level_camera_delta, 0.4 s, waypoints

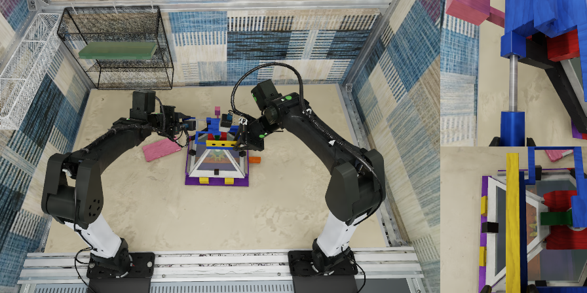R 40 712 428, -60 80 0, 4 4 100, 24. L -128 733 542, 65 57 51, -4 69 -72, 16. Camera 898, -2 86 51, 100 2 0

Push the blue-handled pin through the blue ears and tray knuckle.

R505490503501500501502 L499501500500500499484
